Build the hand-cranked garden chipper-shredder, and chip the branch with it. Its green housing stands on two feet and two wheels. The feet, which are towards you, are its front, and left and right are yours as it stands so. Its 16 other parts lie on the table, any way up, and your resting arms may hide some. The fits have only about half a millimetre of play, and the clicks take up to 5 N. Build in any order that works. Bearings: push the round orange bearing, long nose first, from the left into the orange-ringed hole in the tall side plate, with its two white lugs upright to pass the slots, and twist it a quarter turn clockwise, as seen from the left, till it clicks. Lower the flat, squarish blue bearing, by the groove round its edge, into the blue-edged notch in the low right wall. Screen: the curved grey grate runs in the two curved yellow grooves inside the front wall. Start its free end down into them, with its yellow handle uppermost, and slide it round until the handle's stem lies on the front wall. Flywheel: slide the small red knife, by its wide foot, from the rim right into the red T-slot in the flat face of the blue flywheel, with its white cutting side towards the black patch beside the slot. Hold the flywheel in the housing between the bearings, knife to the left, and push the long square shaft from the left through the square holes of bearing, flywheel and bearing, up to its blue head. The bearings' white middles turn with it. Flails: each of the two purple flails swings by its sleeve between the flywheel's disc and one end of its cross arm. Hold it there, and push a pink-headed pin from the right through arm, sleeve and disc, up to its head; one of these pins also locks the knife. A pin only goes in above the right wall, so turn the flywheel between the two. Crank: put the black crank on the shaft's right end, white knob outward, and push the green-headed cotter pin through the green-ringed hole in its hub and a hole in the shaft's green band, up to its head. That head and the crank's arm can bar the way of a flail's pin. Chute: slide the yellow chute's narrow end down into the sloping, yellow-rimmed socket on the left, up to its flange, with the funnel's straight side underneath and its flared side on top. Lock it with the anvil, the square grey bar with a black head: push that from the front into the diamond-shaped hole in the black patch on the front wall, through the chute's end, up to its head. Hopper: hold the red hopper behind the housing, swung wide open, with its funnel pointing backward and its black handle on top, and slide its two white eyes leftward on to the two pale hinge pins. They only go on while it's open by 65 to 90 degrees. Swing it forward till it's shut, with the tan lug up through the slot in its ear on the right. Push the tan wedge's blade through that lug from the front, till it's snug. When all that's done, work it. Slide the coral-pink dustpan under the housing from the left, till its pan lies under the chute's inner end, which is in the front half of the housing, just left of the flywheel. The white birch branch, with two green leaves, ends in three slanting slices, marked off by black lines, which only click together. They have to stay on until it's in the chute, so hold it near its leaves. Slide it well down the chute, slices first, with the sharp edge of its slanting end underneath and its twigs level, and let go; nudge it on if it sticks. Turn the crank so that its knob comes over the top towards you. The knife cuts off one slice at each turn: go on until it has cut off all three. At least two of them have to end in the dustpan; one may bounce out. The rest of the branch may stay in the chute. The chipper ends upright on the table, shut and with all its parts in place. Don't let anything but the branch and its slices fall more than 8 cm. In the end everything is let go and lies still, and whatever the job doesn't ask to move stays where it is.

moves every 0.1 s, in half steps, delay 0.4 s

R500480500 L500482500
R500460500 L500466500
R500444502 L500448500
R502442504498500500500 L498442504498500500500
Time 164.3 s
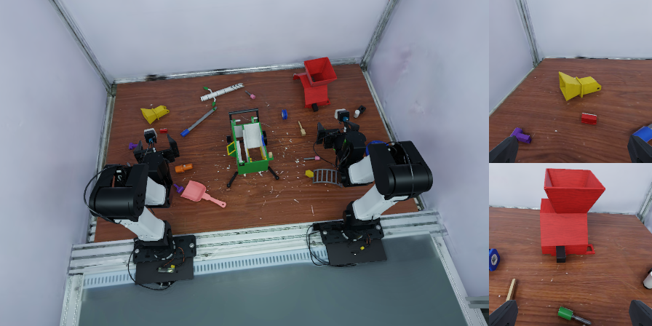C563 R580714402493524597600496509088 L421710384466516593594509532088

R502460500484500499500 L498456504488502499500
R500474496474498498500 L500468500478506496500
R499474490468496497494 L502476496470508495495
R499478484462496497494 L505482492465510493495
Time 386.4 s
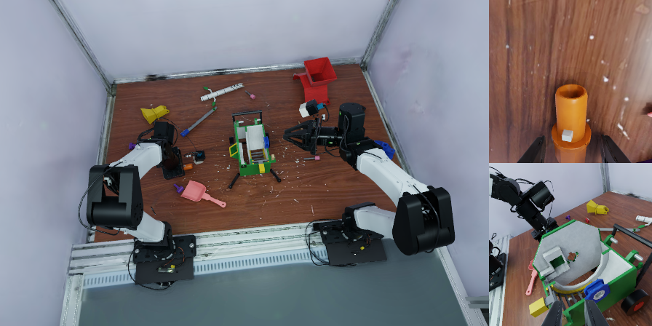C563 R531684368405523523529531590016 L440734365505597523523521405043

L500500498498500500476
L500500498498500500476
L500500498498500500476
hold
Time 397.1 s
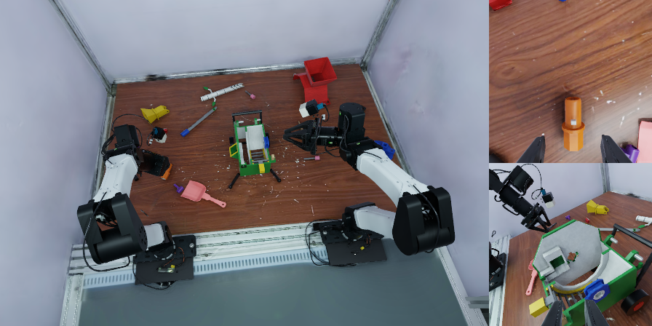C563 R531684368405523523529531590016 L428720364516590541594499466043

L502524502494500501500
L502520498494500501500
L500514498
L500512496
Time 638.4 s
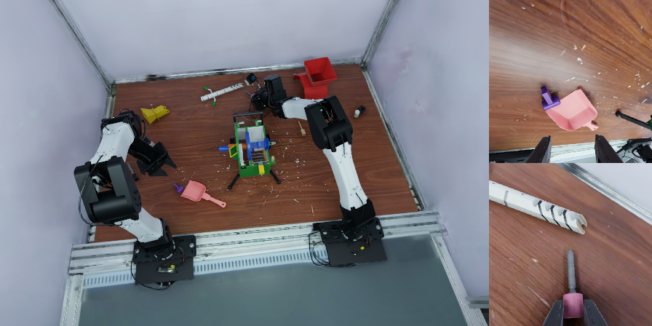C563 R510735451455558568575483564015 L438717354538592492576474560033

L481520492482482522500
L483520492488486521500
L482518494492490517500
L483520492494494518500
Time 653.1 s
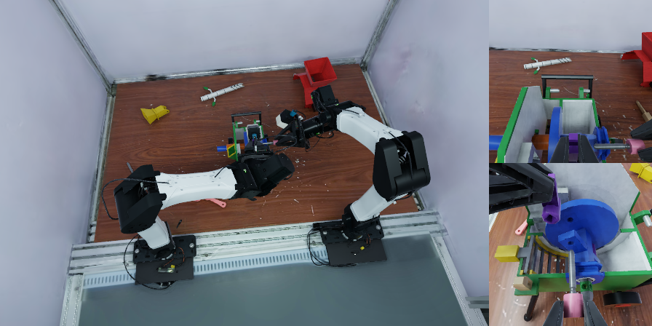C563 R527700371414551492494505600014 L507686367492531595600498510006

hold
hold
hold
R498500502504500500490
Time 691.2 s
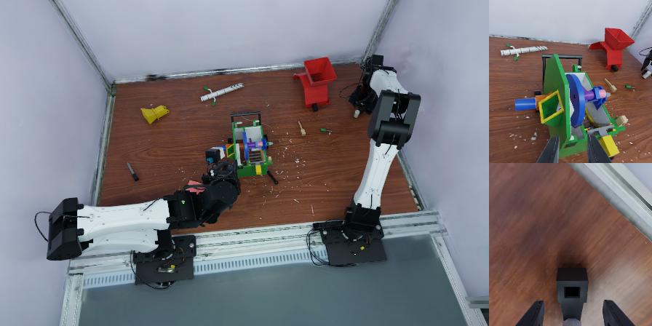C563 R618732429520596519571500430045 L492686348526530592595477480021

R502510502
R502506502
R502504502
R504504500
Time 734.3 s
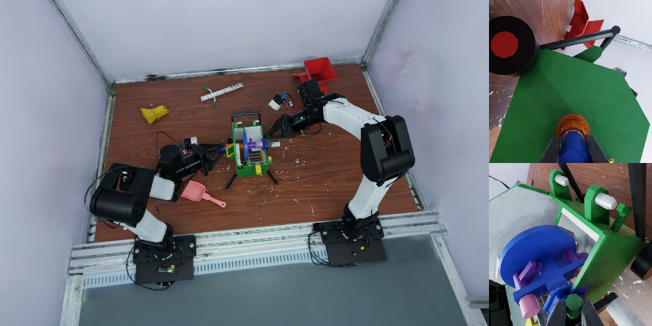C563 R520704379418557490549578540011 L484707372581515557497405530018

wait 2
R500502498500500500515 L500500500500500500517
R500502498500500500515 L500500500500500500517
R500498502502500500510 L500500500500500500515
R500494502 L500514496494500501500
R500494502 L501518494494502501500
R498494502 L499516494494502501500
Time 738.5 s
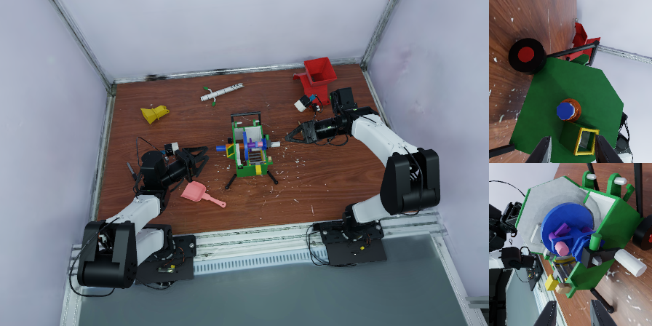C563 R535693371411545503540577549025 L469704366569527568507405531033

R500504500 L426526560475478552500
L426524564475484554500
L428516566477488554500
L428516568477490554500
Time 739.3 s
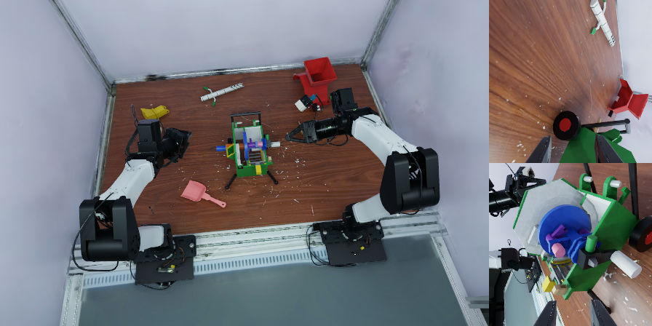C563 R535694371411545503540577549025 L450708386535565567540425552033

L429516554467504551500
L430518546465506551500
L430518542463508551500
L431516532464510547500
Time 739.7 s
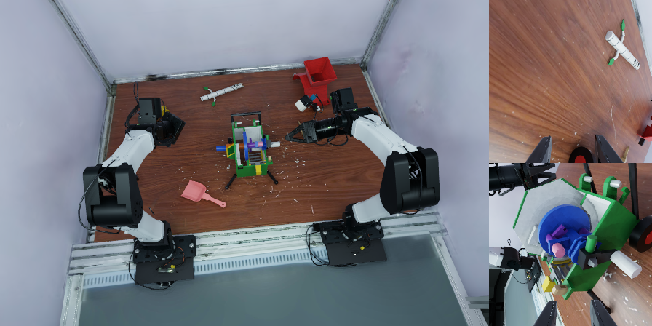C563 R535694371411545503540577549025 L442710399519579559556442560033

L436514522464508543500
L443512509468506537500
L452512502469506531500
L456510496471506528500
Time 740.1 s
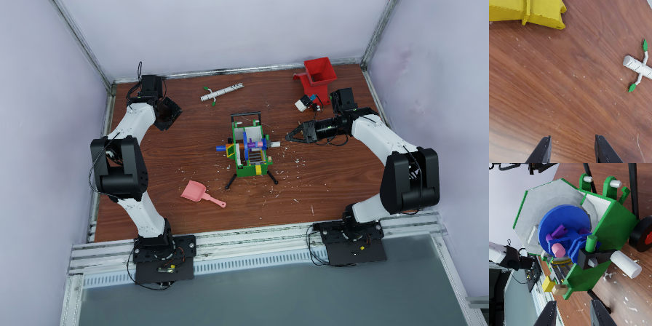C563 R535694371411545503540577549025 L434711410504588547569464562033

L460508496476504524500
L462508495478504522500
L467506493482502520500
L468504495482502518500
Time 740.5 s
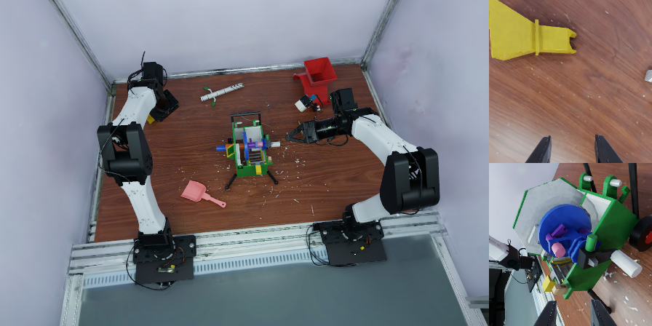C563 R535694371411545503540577549025 L428712415494593537577481561033

L468504497482500518500
L468502499484502519500
L472504495487500515500
L477506488487498513500
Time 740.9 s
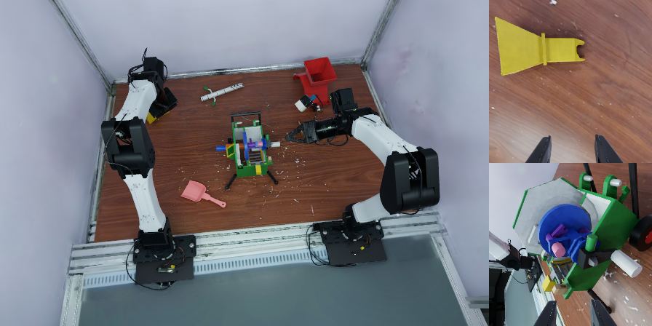C563 R535694371411545503540577549025 L426713416489594531580489560033

L479504488491496509500
L481502490493496509500
L483502492493496507500
L483502492493496507500
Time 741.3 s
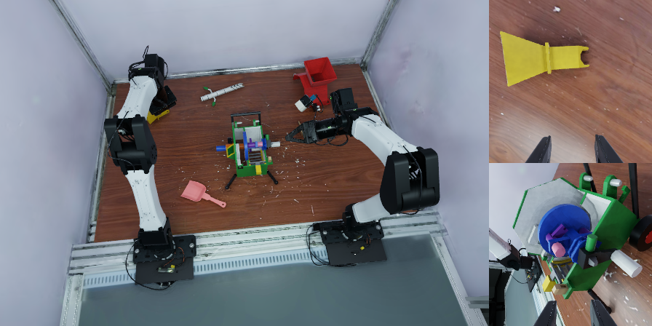C563 R535694371411545503540577549025 L424713417485595527581496558033

L484502495495496508500
L490502495497498506500
L494500495
hold
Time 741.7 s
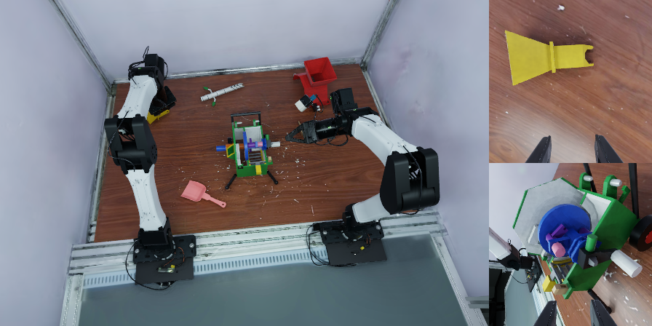C563 R535694371411545503540577549025 L423713417484595525581499558033

hold
hold
hold
L496504498504508498500
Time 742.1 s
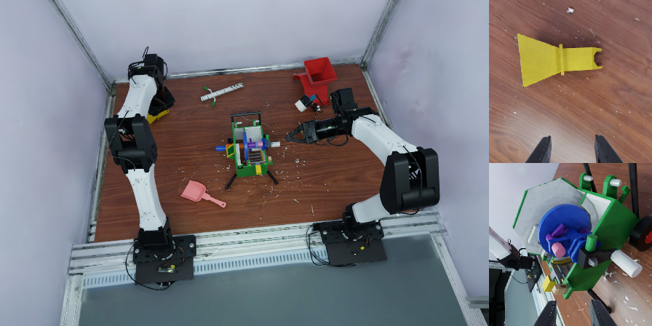C563 R535694371411545503540577549025 L421713416481595524581501559033

L490506495508516499500
L482502494518526500500
L476480502530536499500
L475460512542544498500
L474452522548548498500
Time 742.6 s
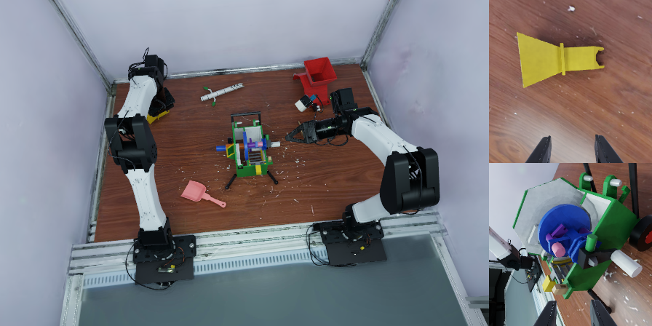C563 R535694371411545503540577549025 L421718414481596521582504557033

L474458524548552498500
L476464522546554500500
L476466520546556500496
L478462518546556500500
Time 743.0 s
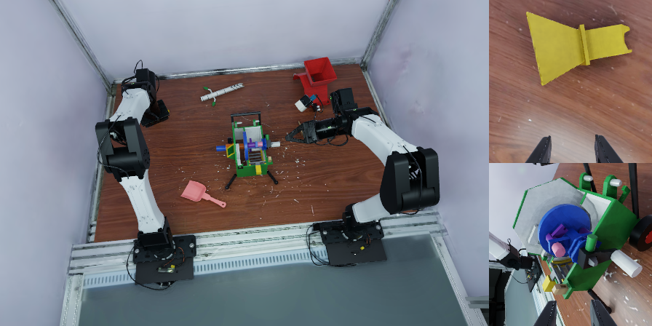C563 R535694371411545503540577549025 L414721409486594530590500544033

L478458518548558500500
L480456518550558503500
L484456519550558503500
L488458517550560503500
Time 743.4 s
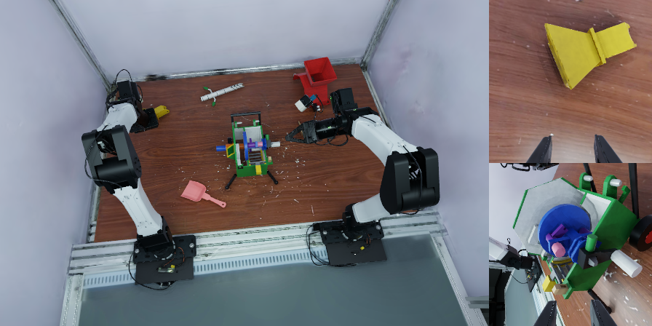C563 R535694371411545503540577549025 L407723406495590544597494524030

L492458519550560503500
L496460520548560502500
L504468522546560502495
L510480523544562502495
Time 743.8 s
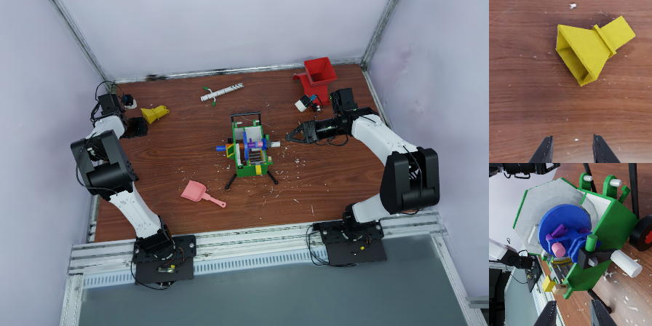C563 R535694371411545503540577549025 L402724404505584554599491505030

L518494528542562500500
L521498532542560500500
L524488540542554500500
L526478543540548502500
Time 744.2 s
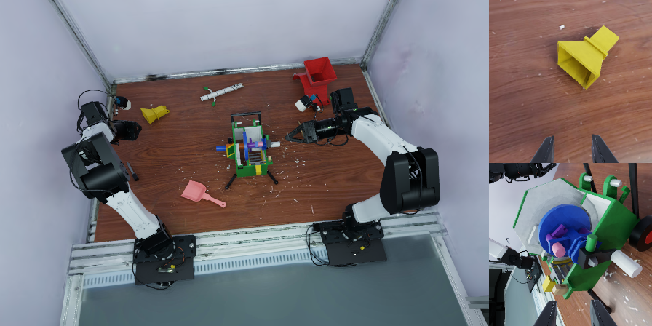C563 R535694371411545503540577549025 L397721404518574565598493481027

L523472536534536501500
L521472532528526499500
L522474528522520498500
L521478530520516496500
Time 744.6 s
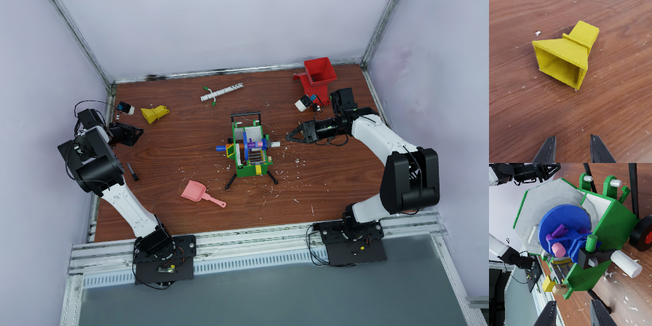C563 R535694371411545503540577549025 L399727406535566567590496456026

L523482530518514496500
L523484530516512495500
L524482528514512495500
L522478524514510495500
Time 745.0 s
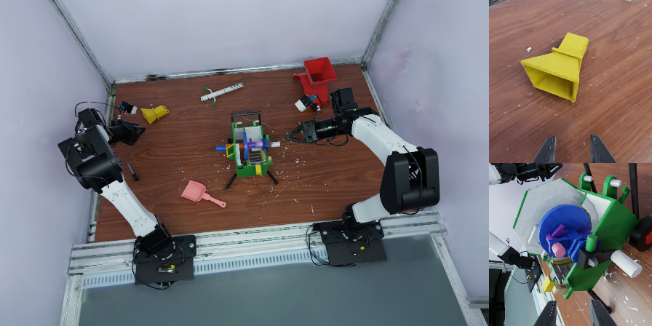C563 R535694371411545503540577549025 L400727408539562568587500450026

L518476522514510495500
L516476520514508495500
L518476518513508493500
L518476518513508493500
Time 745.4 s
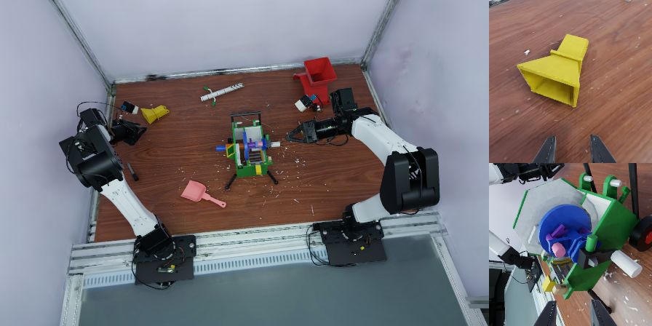C563 R535694371411545503540577549025 L400728410540562568586501449026

L517480514511508495500
L511484511507506495500
L505490507504504496500
hold
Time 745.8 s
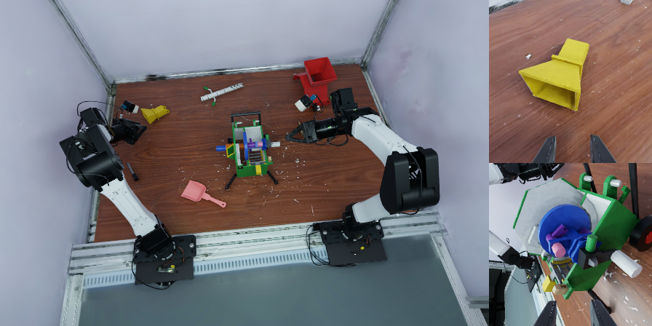C563 R535694371411545503540577549025 L401727411541559569585503448026

L502504498
L500506498
L498506498
L498504498
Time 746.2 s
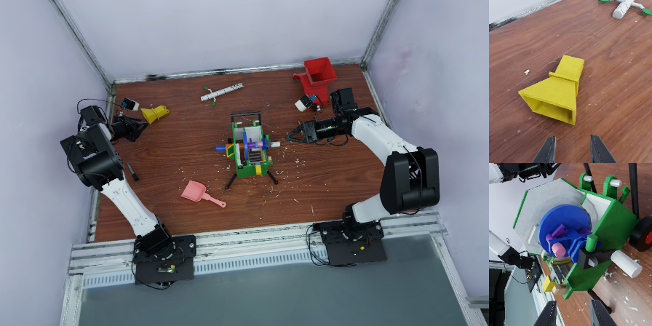C563 R535694371411545503540577549025 L403724413544556570584503445026

hold
hold
hold
L507510509
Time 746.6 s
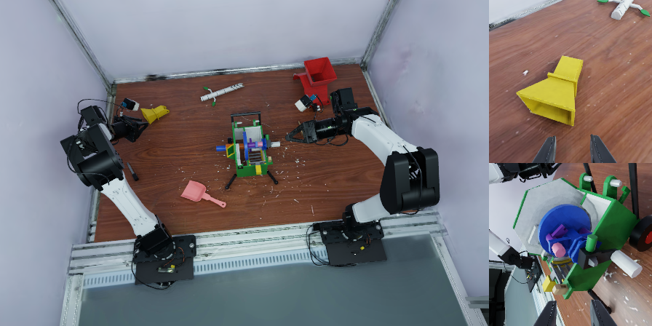C563 R535694371411545503540577549025 L403725412544556570584503445026

L512518517
L514522521
L514520523
L506512523
L500508524504496504500
L496504520504496504500
L496506520501496506500
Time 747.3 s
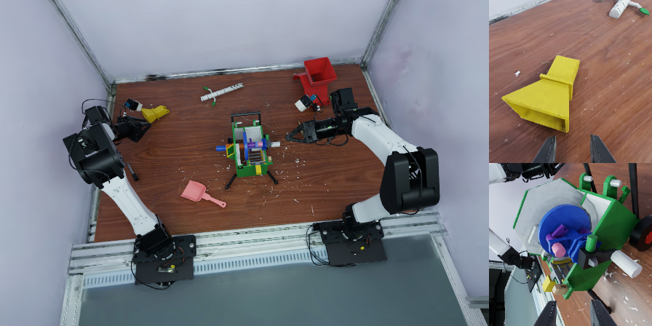C563 R535694371411545503540577549025 L406728414546556569583500444026

L496506520501496506500
L500508522501496506500
L500508520501496506500
L497506514502496504500
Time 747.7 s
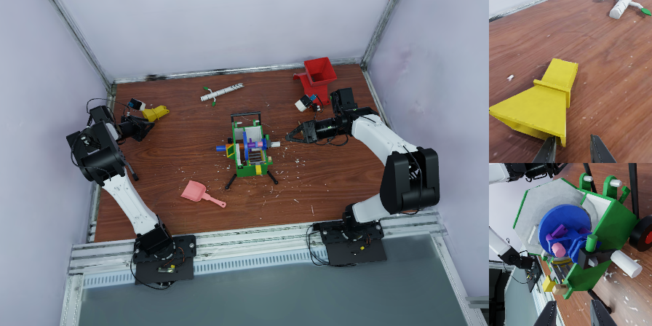C563 R535694371411545503540577549025 L407729416547555569583500444026

L493502511501496506500
L489500509501496506500
L489500507501496506500
L491500507499496506500
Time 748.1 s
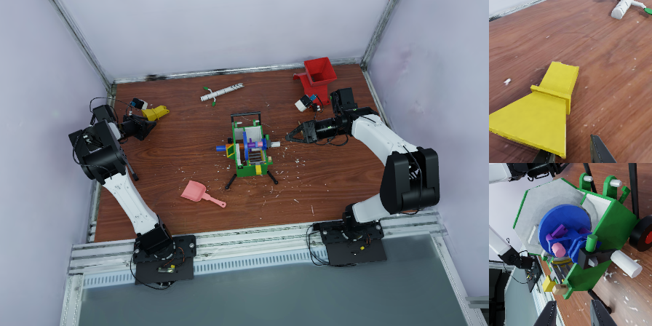C563 R535694371411545503540577549025 L409731418547555569583500444026

L491500507500496504500
L493500505
L496502504
hold
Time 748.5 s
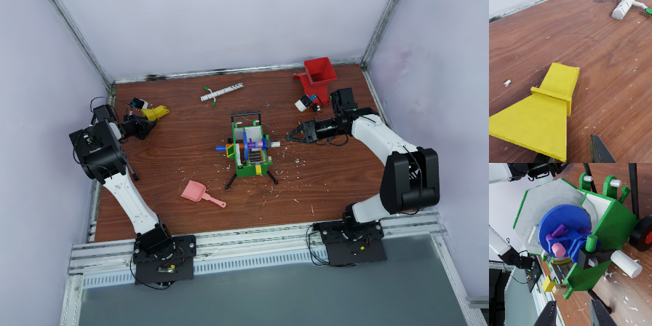C563 R535694371411545503540577549025 L408731418546555570583501444026

hold
hold
hold
L502498500502500500474
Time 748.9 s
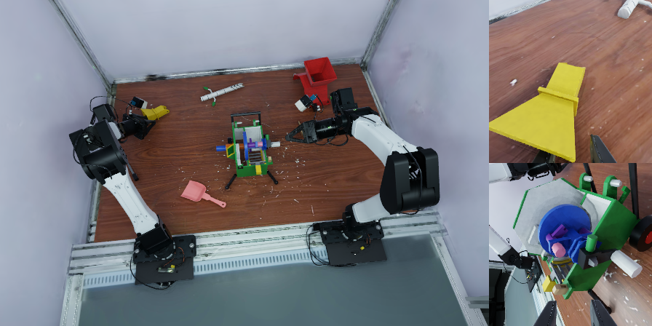C563 R535694371411545503540577549025 L407731419544556570584502446026

L502498500502500500474
L502500500500500500491
hold
hold
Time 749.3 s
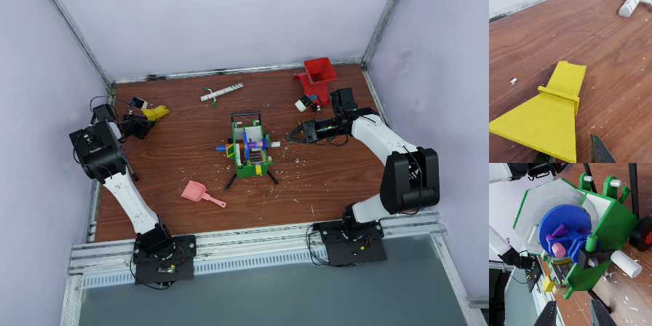C563 R535694371411545503540577549025 L407731419544556570584502446017

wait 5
L500478498
L500456496
L505432492497506506498
L509412487495512514498
L523382470496518524498
L539364451495522530498
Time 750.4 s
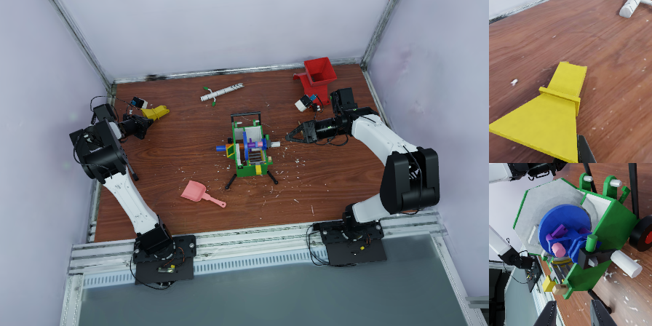C563 R535694371411545503540577549025 L407731419544556570584502446003

L555366425493524530498
L562378413491524529498
L567398402490522527498
L570412398488520525498
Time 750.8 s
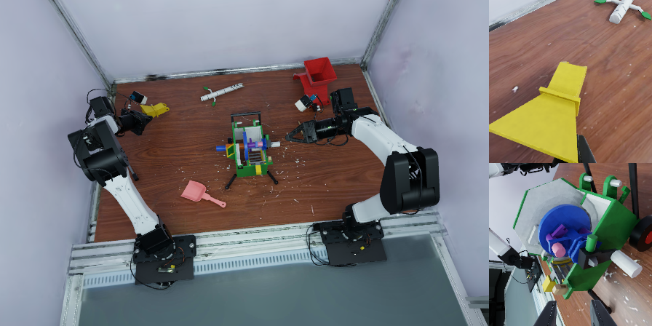C563 R535694371411545503540577549025 L410719417544562565580505441003

L572420392486518525498
L575430386484518523498
L566444394484516521498
L557454401484512519498
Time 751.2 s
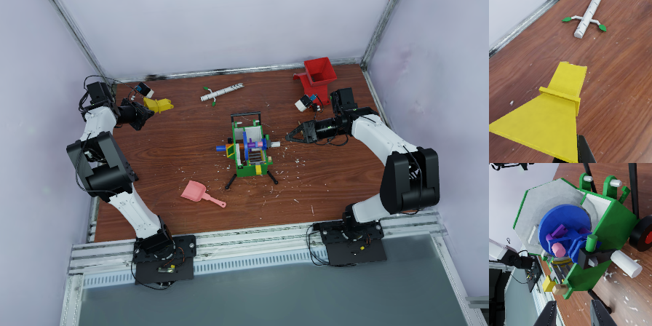C563 R535694371411545503540577549025 L420701406542569559572514432003

L549464408486510517498
L548466412486510517498
L550464414489510515498
L550462416489510515498
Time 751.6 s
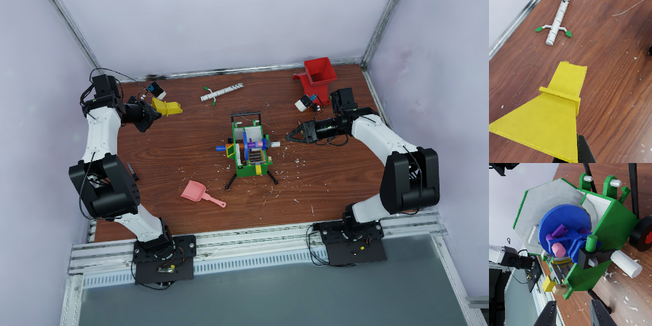C563 R535694371411545503540577549025 L432689393540575552563519425003

L550458418490508517498
L547456420490506517498
L547452424492506517498
L547454424494506518498
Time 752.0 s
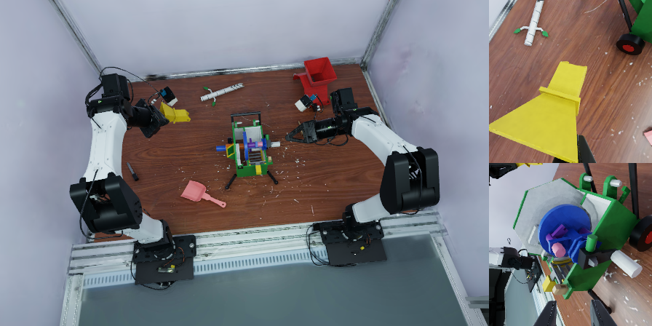C563 R535694371411545503540577549025 L442684382538580546556519419003

L547458424494506518498
L547464424492504519498
L549472430492506521498
L548480436492506523498
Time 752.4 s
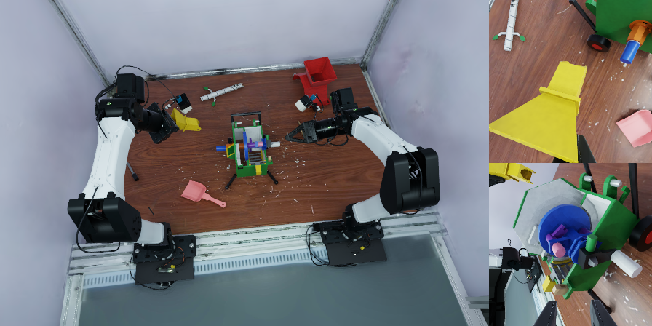C563 R535694371411545503540577549025 L452679372535585540548520414003

L541488444492504523498
L518490461494498518498
L508504479495496516498
L507514491495496514498
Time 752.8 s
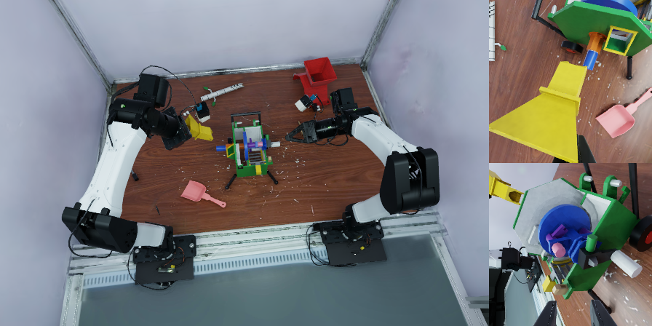C563 R535694371411545503540577549025 L463675363531589534538521410003

L512518495497498514498
L515514493497500512498
L506512497499496508498
L502512500501496506498
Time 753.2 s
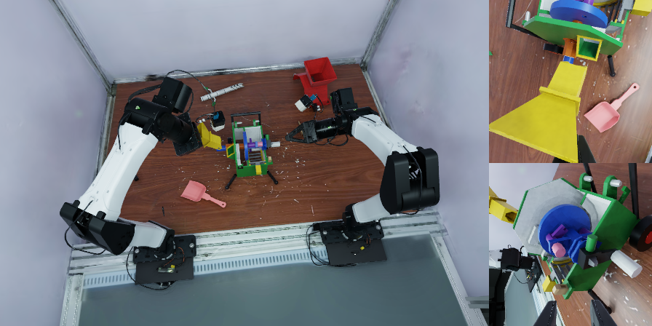C563 R535694371411545503540577549025 L470676357525592529532521408003

L502512502502496504498
L504514502
L506512505
L506512505
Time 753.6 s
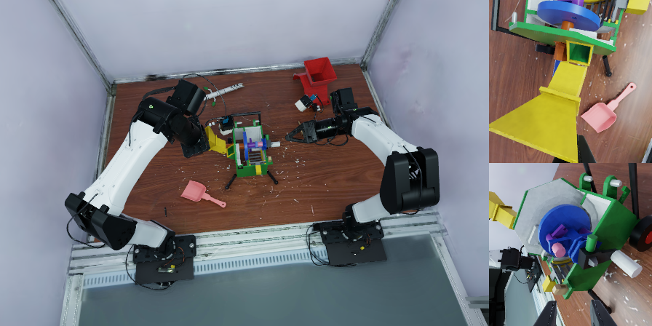C563 R535694371411545503540577549025 L473678357521594527530520407003

L502508504
L498504504
L496502504
L494502501
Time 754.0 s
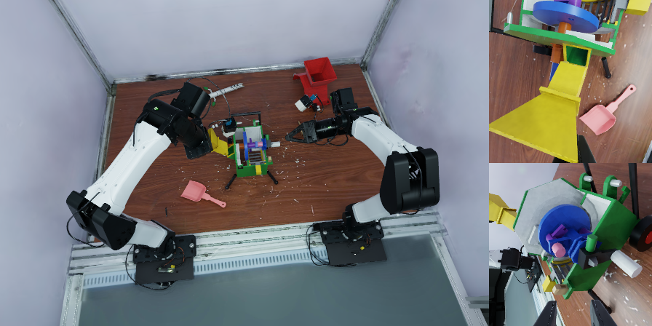C563 R535694371411545503540577549025 L475680357521594527530520407003

L494502501
L494502501
L494500499
hold
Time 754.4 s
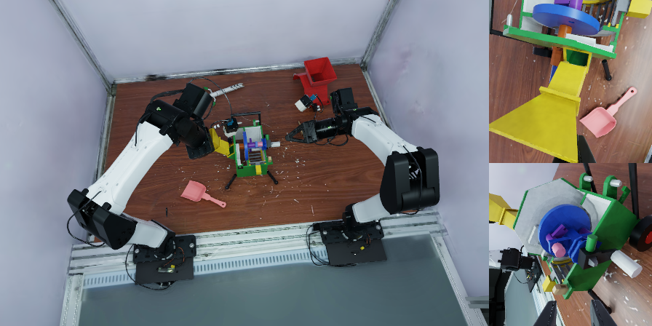C563 R535694371411545503540577549025 L475681357521594527530520407003

hold
hold
L500496500
L500496500
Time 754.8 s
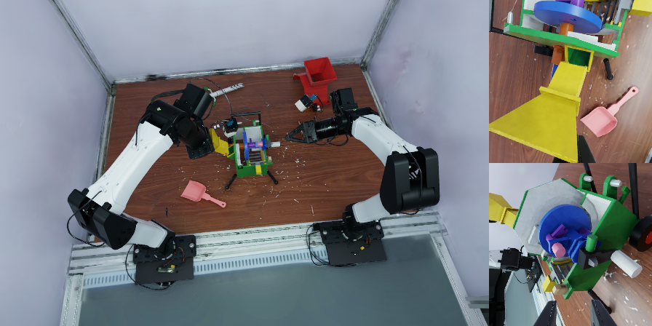C563 R535694371411545503540577549025 L475681357520594527530521407003

L500496498
hold
hold
hold
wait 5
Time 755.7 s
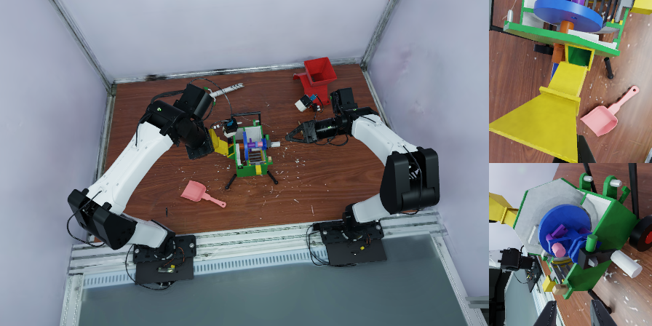C563 R535694371411545503540577549025 L475681357519594528531521407003

L502500500
L504500500502500502498
L506502501
L504502502
L502504504
L501504506
L502506504
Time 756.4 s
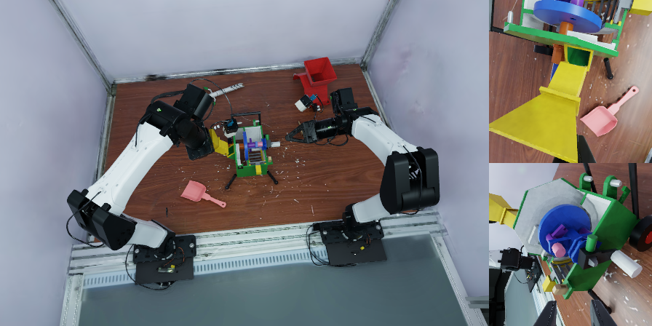C563 R535694371411545503540577549025 L475681357519594528530522407003

L504506504
L502508504
L502508504
L500508504
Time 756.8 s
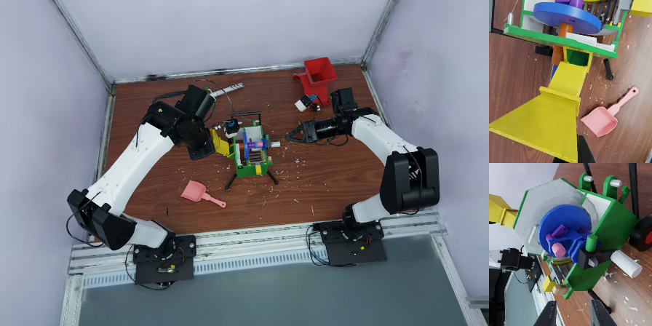C563 R535694371411545503540577549025 L475681357519594529530522407003

L500506502
L500506502
L500506502
L500506502
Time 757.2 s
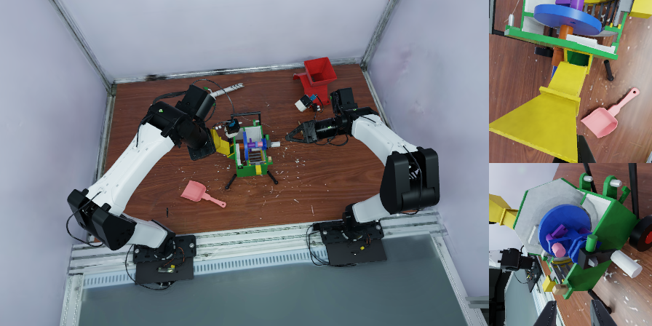C563 R535694371411545503540577549025 L476681357519594529530523407003

L500504502
hold
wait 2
L502502502
L504504502
